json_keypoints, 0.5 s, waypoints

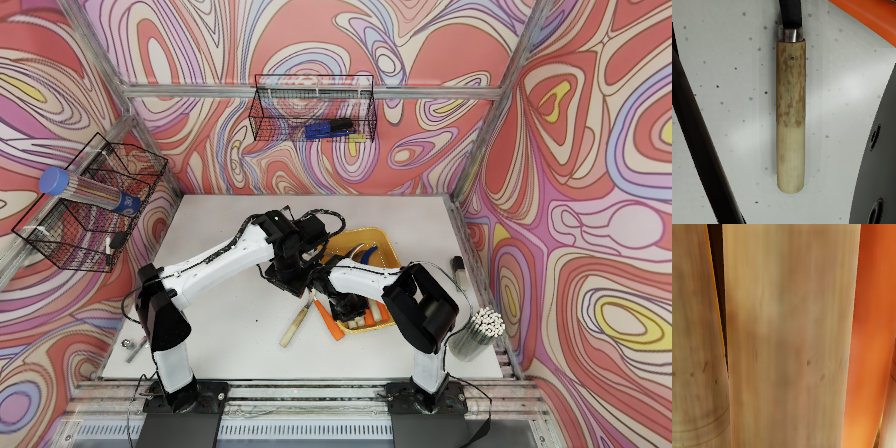R 206 -137 55, 2 -35 -94, 23 -91 34, 22. L 217 39 187, -3 1 -100, -47 -88 0, 47. Camera -139 -72 883, 64 0 -77, 0 -100 0
{"right": {"points": [203.3, -95.3, 167.1, 200.8, -117.7, 47.4, 210.7, -155.9, 61.7]}, "left": {"points": [220.3, 37.7, 307.2, 201.3, 9.5, 187.4, 233.0, 68.2, 187.1]}}

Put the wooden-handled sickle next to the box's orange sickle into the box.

{"right": {"points": [204.0, -94.5, 167.0, 200.5, -110.7, 45.0, 213.2, -160.3, 63.4]}, "left": {"points": [220.2, 37.7, 307.1, 201.2, 9.8, 187.3, 232.7, 68.3, 187.1]}}
